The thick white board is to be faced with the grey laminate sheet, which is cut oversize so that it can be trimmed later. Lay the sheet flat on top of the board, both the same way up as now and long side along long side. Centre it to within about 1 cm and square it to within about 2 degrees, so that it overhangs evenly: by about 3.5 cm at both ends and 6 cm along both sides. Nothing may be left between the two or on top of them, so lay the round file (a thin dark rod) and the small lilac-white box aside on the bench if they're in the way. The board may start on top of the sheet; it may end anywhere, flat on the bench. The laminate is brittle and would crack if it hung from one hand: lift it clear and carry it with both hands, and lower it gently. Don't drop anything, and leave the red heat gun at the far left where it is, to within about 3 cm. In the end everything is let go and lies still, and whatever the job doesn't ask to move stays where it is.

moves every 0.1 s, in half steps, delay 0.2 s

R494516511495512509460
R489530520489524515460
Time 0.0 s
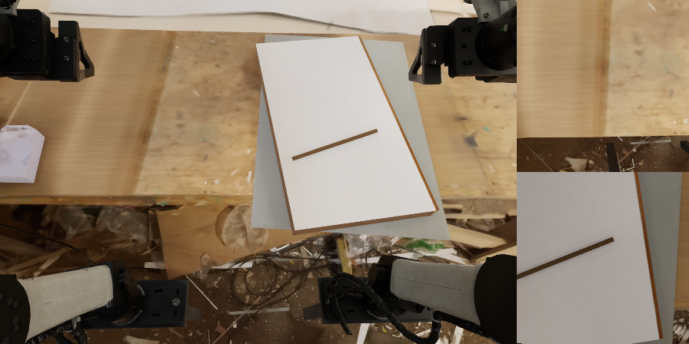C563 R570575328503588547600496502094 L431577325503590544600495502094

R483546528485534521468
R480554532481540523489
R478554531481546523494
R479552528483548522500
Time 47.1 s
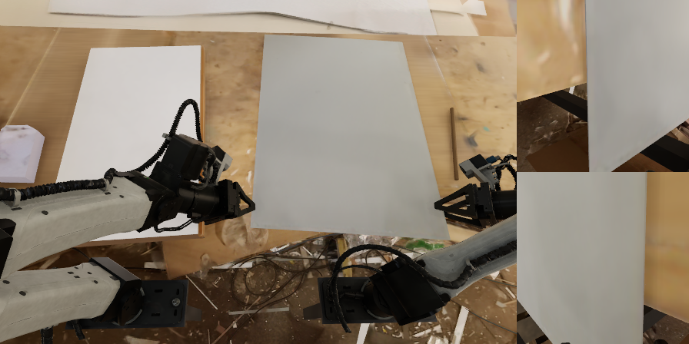C563 R603653304428567519567574494044 L497648300570571507571430500045

R509510505506502489500 L512532514504494505500
R509508505504502490500 L507526512504494505500
R506508504505500491500 L505522513504494505500
R505504502505500491500 L504524511502494506500
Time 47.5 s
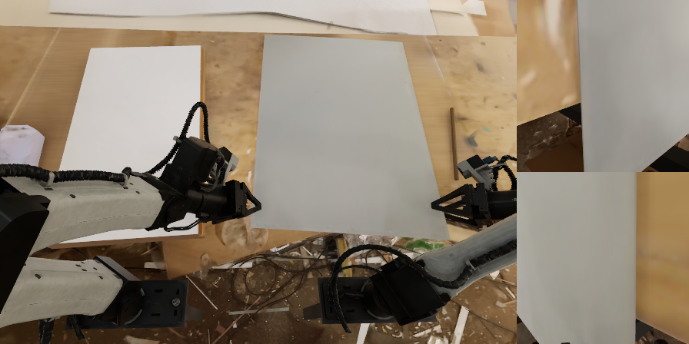C563 R603654305429568520568573494044 L500651301570571508571430499045

R505500502504500494500 L506528509502494506500
R505496502502500495500 L506528510502494506500
R508494503 L506526510502494506500
R505492502 L502522510502494506500
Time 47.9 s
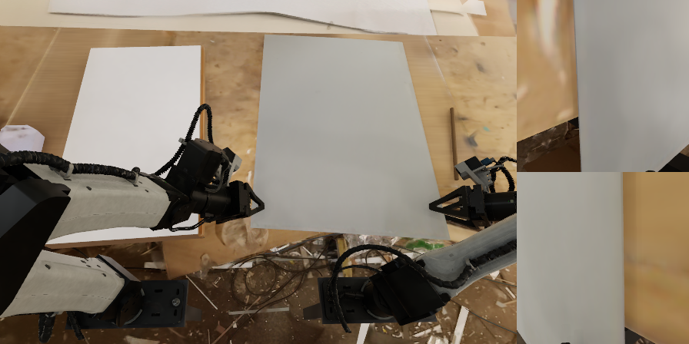C563 R603656305431569521570572495044 L501652302570571509571430499045

R503494501 L499518509502496506500
L497514510502496506500
L497514508502496506500
L496514506502496506500
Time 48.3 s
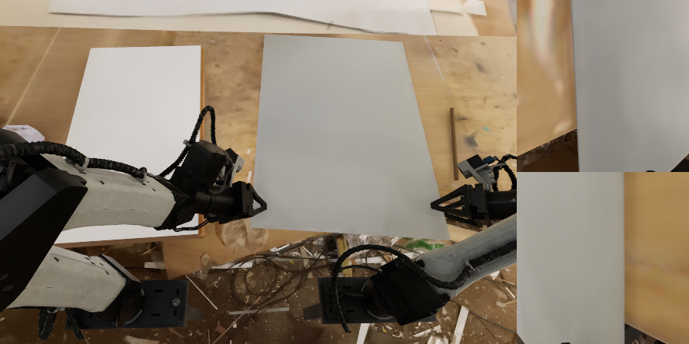C563 R604655305432570521571570495044 L502654303570570509571429499045

L494514507502496506500
L496512506502496506500
L497508503
L498504501
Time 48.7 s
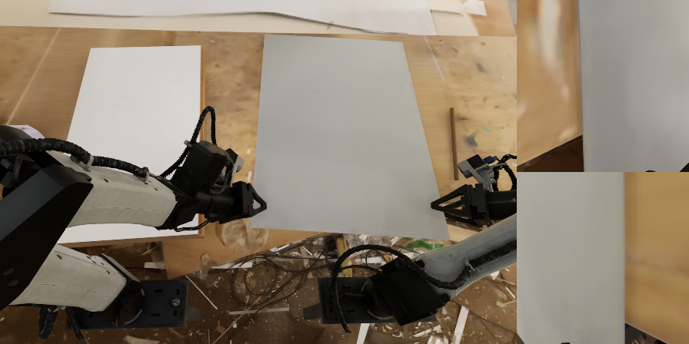C563 R604655305432570521571570495044 L502655303569571510572430500045

hold
hold
hold
hold
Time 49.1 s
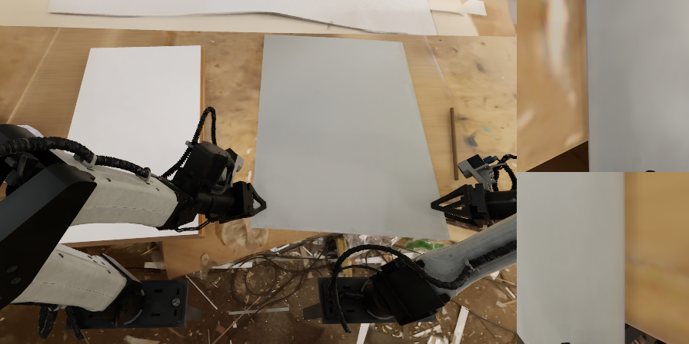C563 R604655305432570521571570495044 L502655304568572512573431500045

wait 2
R500500500500500500460 L499502498498500501460
R499500498500500500460 L499500498498500501460
R500500500500500500477 L500500500500500500478
R504506499501498497482 L496504500499500503484
R504506499501498497482 L496504500499500503484
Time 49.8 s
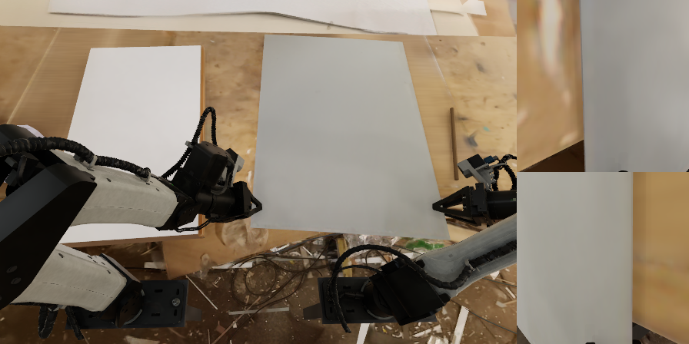C563 R603654305431569522570571495018 L503655304569571511572430499017

R504506499501498497482 L496504500499500503484
R504504499 L496504500
R504504499 L496504500
R504504499 L497504499
R504504499 L497504499
R504504499 L497502499
R504504499 L497504499
R504504499 L497502499
R504504499 L497502499
R502504499 L497502499
R502504499 L497502499
R502504499
R502504499
R502504499
R503488503507498497490 L503480507508500499490
R504470509514500497490 L509458516517502495490
R503450512520500496490 L510434524526502494490
R500430517526500496490 L512414530533502491490
R494416522532500494490 L507398538543504489490
R484410526537502491490 L501386545550504486490
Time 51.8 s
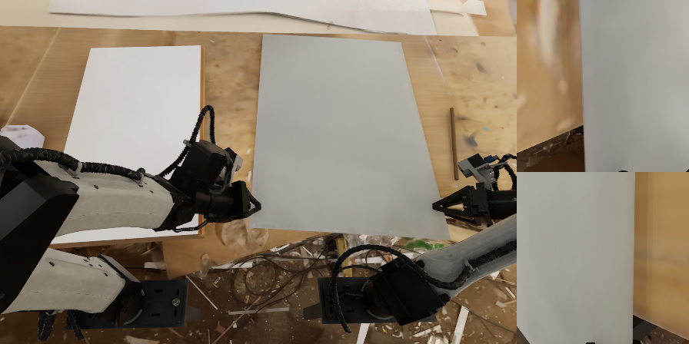C563 R602653305430568522569572496018 L502652303569572511572431500017

R467418524534502493490 L482392542548504489490
R451430522530500494490 L467402535543506489490
R437446525524500495490 L449418534537506491490
R427458532522498495490 L438428534534506493490
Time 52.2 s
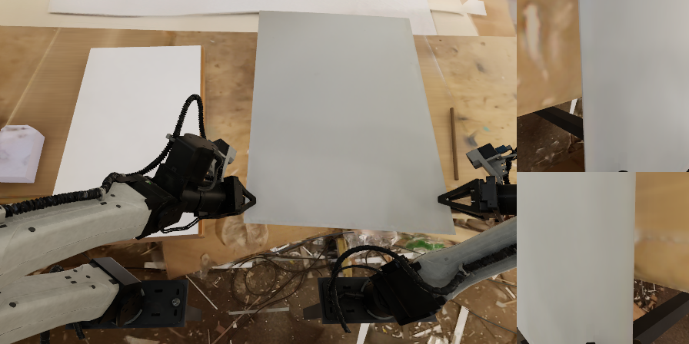C563 R599642305431567527570571502018 L498643303570570518571430494017

R447470530517498495490 L459442532532506494490
R448480532517498495490 L455452533528508495490
R443486534517498495490 L446458537529508497490
R439486535517500495490 L445458540531508496490
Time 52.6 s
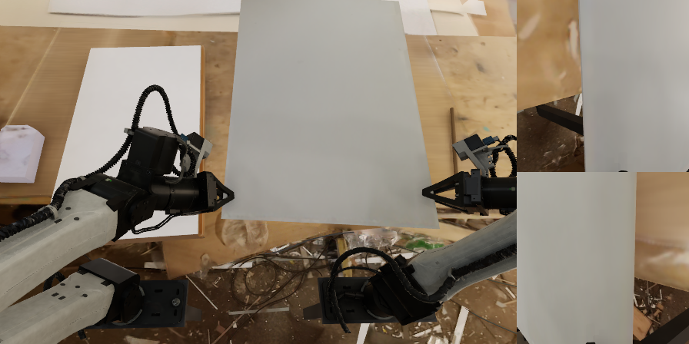C563 R588637307431566529570571505018 L488639304570569521571430493017

R437482543519498494490 L440458539532508498490
R434482544521498494490 L436460543534510499490
R436482545522498495490 L436460545534510499490
R433484547524498495490 L432464545532510500490
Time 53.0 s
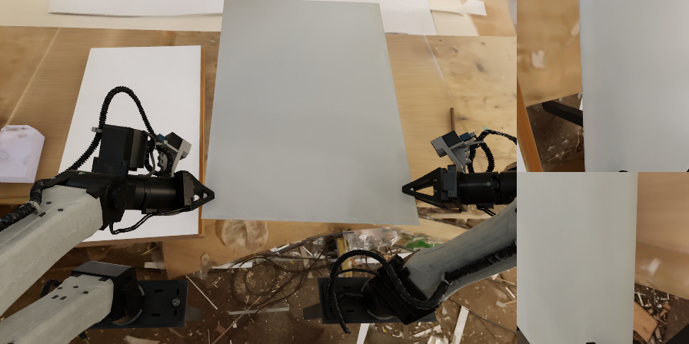C563 R577637309430566527570572506018 L477639304569569520571430495017

R428484546524498495490 L427466544532510500490
R434484546525498497490 L429470544533510502490
R431482549526496496490 L427470543533508502490
R428482551526496496490 L424472541531508503490
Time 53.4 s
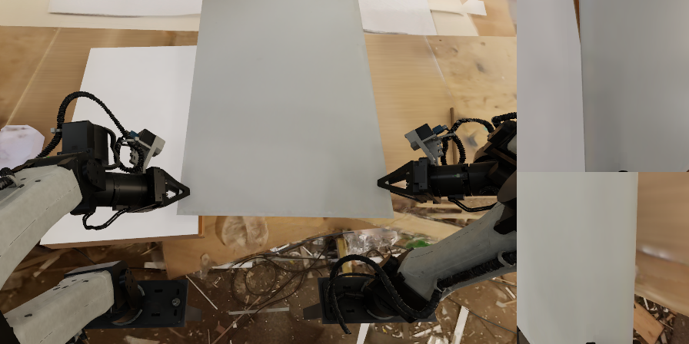C563 R565636312430566526570571507018 L465638306569569522571430496017

R431482549527496498490 L427472543531506503490
R428480546527494498490 L425474539531506503490
R423480544527494498490 L420476532529504503490
R428480540527492498490 L424476531529504503490
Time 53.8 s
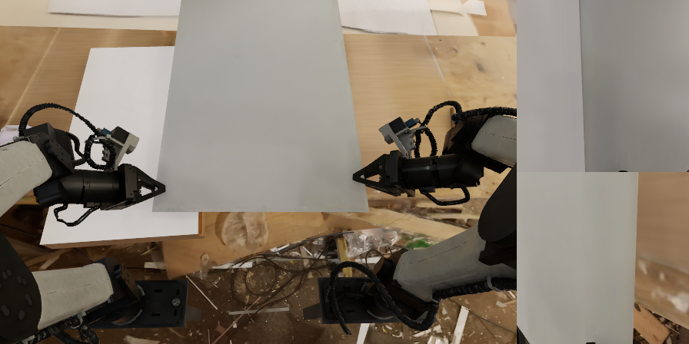C563 R553636315430566526570571508018 L453638307569569523571429497017

R423480529525492498490 L421478519527504504490
R420480521526492500490 L419480509526504505490
R425480517526492500490 L424482505524504506490
R424478514526492500490 L425482500524502506490
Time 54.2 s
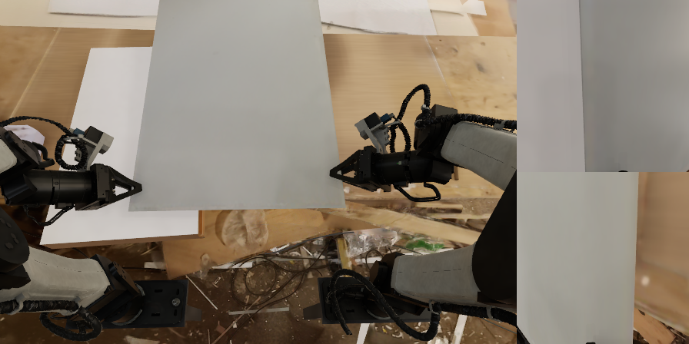C563 R541635317429566525570571510018 L441638307569568525571429498017

R420478511526494500490 L422484495522502506490
R425478511526494500490 L427484495522502506490
R421476508526494500490 L425486491521502504490
R418476510526494500490 L423486492519500505490
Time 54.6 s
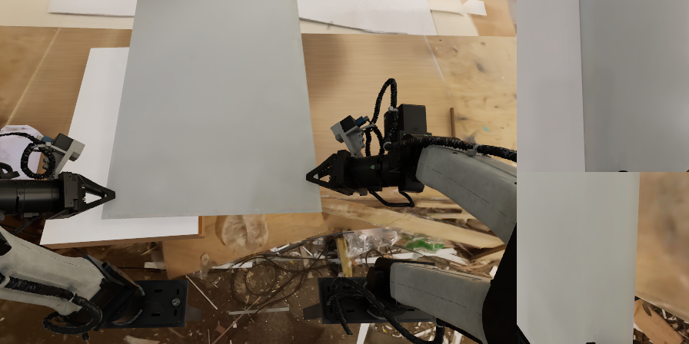C563 R529635314429566524569571512018 L429638302569568525571429499017

R420474511527496502490 L428486492519500505490
R418474510527496504490 L429486490519502505490
R413472509527496504490 L427486491519500505490
R416468510526498507490 L431486494519500505490
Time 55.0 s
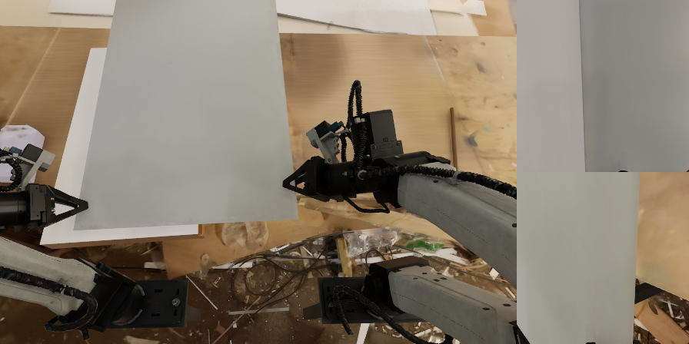C563 R517635310428566522569571512018 L417638297568568526570429501017

R413468509526498507490 L429486490519500503490
R410468506525500509490 L429486490517500504490
R417468508523500510490 L436486491517500504490
R412470505522500511490 L435486489515500505490
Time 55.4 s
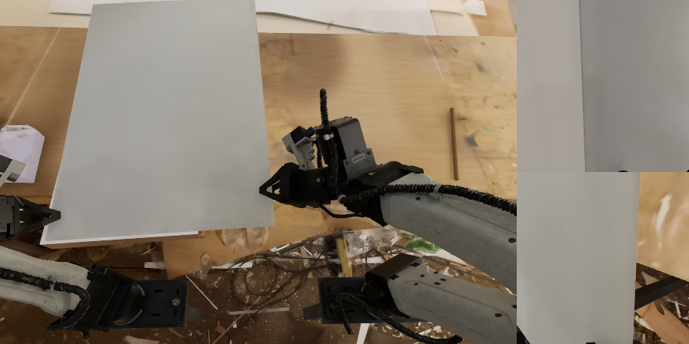C563 R505635307428566521569571514018 L405638292568568527570429502017

R407470505520500511490 L430488487514500503490
R405474506520500511490 L430492487514500503490
R409476509520500511490 L437496489514498503490
R422480514517498510490 L450500494514500503490
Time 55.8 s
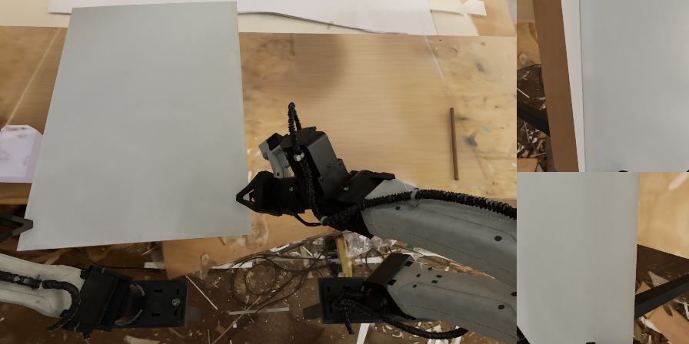C563 R494635303428566521569571514018 L394638288568568527571429502017

R432484519517498510490 L461504500512500502490
R447486524515500509490 L475508508512500502490
R456490524515500509490 L483510511509500501490
R467498520509500505490 L489512509505500502490
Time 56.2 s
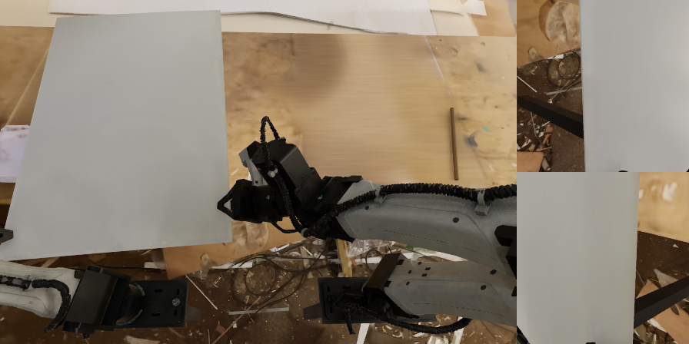C563 R486638300428566519569571514018 L386640284567569527571429504017

R474506515501502504490 L490514506501502502490
R477502513 L493510505
R483504511501502502490 L495508504501502502490
R487506510500502500490 L496506506501502502490
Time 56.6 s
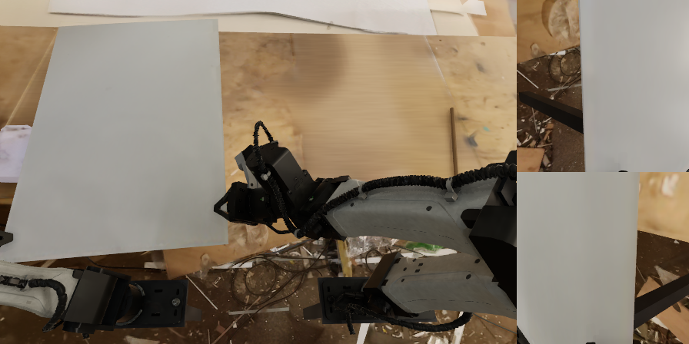C563 R484641300428567517569572512018 L385643283567569526570429506017

R490508508499502498490 L497504508501502502490
R491506510499502498490 L497504510
R494508511500502496490 L496502510503502503490
R497510510499502496490 L496502510503502503490
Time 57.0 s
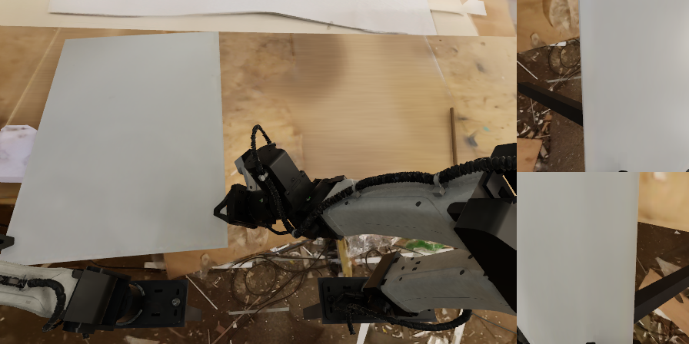C563 R484643298428568513569572508018 L385644282568570522570429509017

R499514507495504493490 L497504508501502502490
R501516504493504492490 L497504508499502503490
R501514502495502493490 L495504509
R501514504495504493490 L497504510
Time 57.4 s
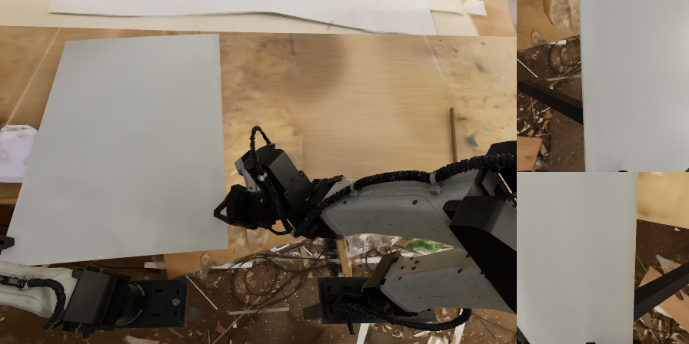C563 R484644298428568513570572507018 L384645281568570522570429510017

R501514504495502493490 L496504510
R501514504495504493490 L497504510
R501514504495504493490 L497504510
R501514504495502493490 L497504508
R502512506495502493490 L497502508
R501510504498502494490 L498502505
R504508500498502494490 L499504503
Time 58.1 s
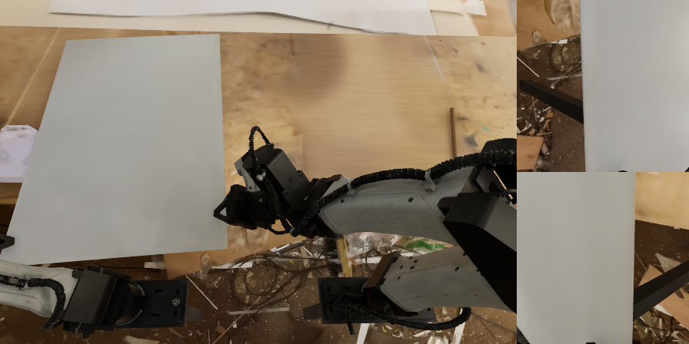C563 R484644298429569512570571506018 L384645282567571521571430510017

R504508500498502494490
R504506500
R504506500
R504506500
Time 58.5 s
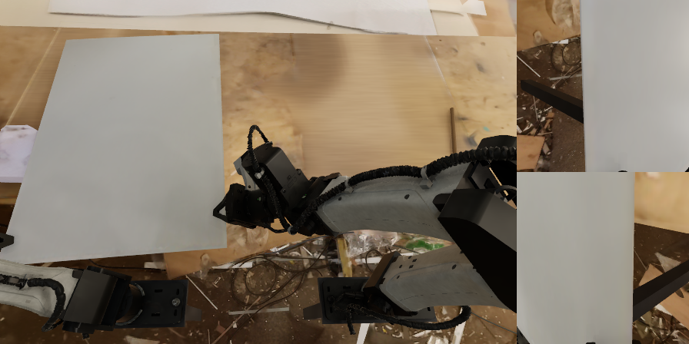C563 R483644299429569511570571506018 L384645282567571521571430510017

R504506500
R504506500
R504506500
R504506500
R504506500
R504506500499502498527 L502502499500502500529
R504506500499502498527 L502502499500502500529
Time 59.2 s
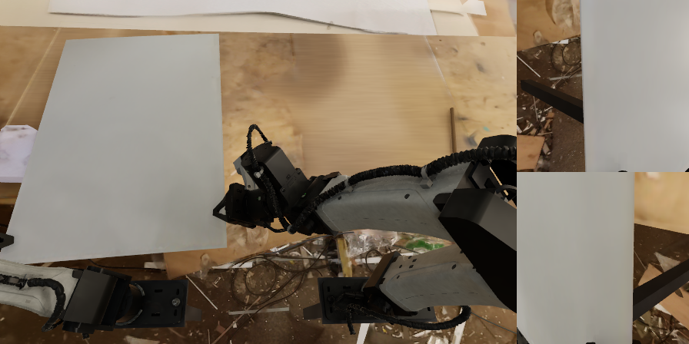C563 R483644299429570511570571506018 L384645282567571521571430510017

R504504499499502498522 L502502499500500500522
R488484498501498508500 L508494499500496494500
R488484496502498510500 L510490498499494492500
R488484498502498510500 L510490498499496492500
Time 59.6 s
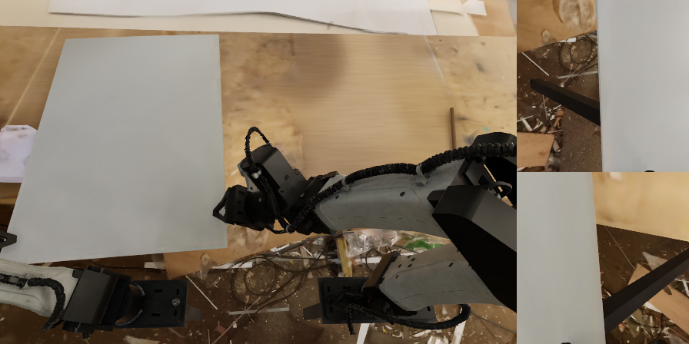C563 R486647299434574512575566503044 L383647283565573519574433507044

R488484498502498510500 L510490498499496492500
R488480498502498510500 L510488498499496492500
R488478498501498508500 L508484499500496494500
R491480499501498508500 L507486501500496494500
R491482499501498508500 L505490502
R510466498501500502500 L486474497501496508500
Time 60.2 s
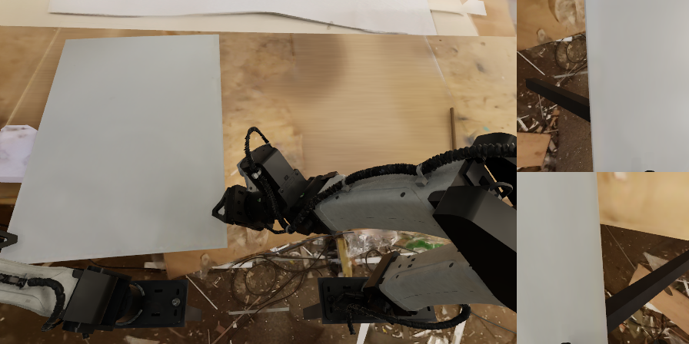C563 R485647299433574512574567504044 L384646282567572519572431507044

R526452496501500497500 L469460493503496518500
R541438494503500490500 L456442488504496531500
R549440493501498482500 L442428485504498542500
R555448493500498474500 L437416482505500550500
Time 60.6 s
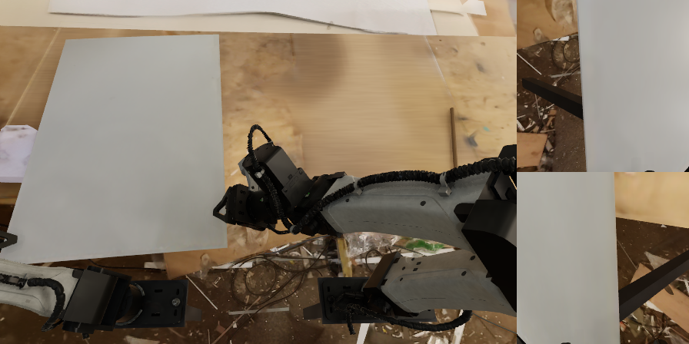C563 R487643298433573513574567505044 L383645282567572519572431508044

R563456492498498468500 L436414481504500552500
R568460488497500465500 L440418479501502551500
R570460487497500465500 L440420479501502551500
R556476488497500471500 L451440485499502541500
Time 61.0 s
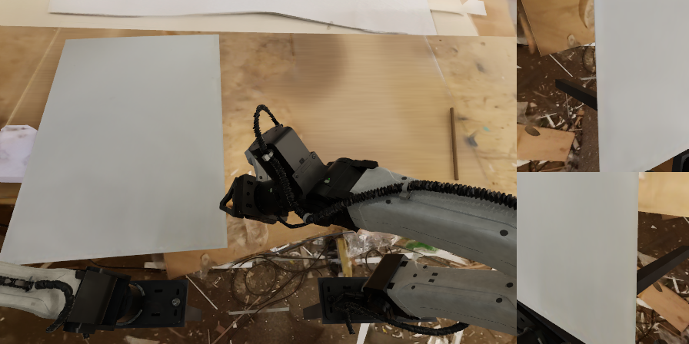C563 R492632297438577514579561507044 L376636280552582522583445509044

R544492491496500480500 L463456489500502532500
R531504492497500486500 L471470492501502523500
R523500497499500492500 L474476493500502522500
R513496501 L473476496502502521500
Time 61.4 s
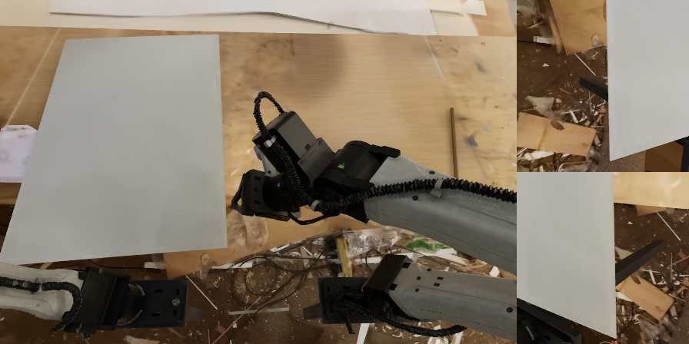C563 R497627296447584513585552507044 L372631278543587522589454509044

R510492503 L473476496502502521500
R506490504 L475478497501502519500
R501492504 L478482498500500517500
R500492504 L485492500500500511500
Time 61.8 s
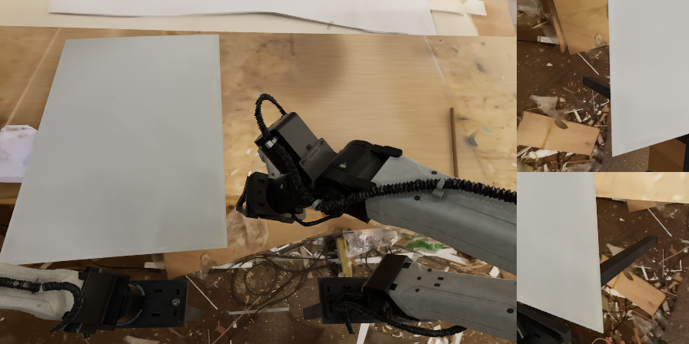C563 R500628296450586512587550506044 L371629278540589522590457508044

R499496503 L489502500
L494506500
L496504501
L498504501
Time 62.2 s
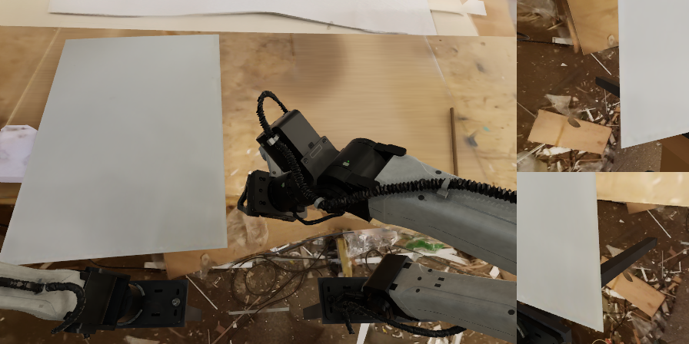C563 R500627296450586513587550507044 L369627277535591522592462508044

hold
hold
hold
hold
